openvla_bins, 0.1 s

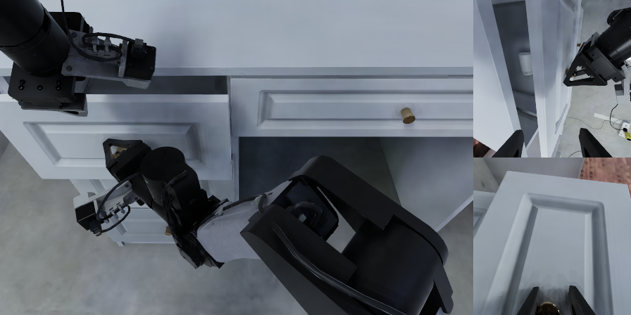R -210 -11 573, -73 -48 49, -15 -59 -80, 31. L -205 -90 439, -2 24 97, -1 97 -24, 57. Camera 321, 0 -60 -80

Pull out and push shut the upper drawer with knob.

128 123 132 128 129 129 82 128 128 128 128 128 128 160
